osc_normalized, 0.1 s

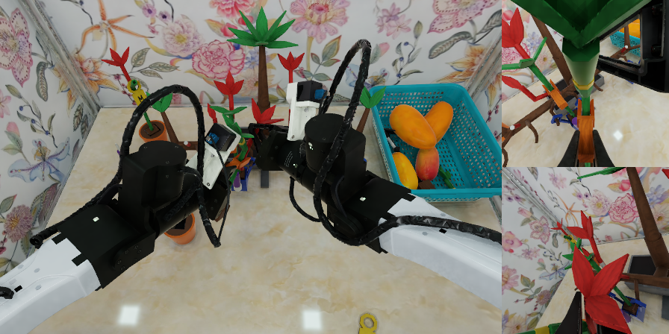R 385 24 293, 76 62 -18, 42 -69 -59, 9. L 328 78 254, 77 -47 -44, -59 -78 -19, 13. Camera -2 -1 710, 59 7 -80, 4 -100 -5

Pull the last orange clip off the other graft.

[0.005, -0.005, -0.005, -0.005, 0.003, -0.005, 1.00, -0.029, 0.018, -0.008, 0.008, 0.014, 0.002, 1.00]
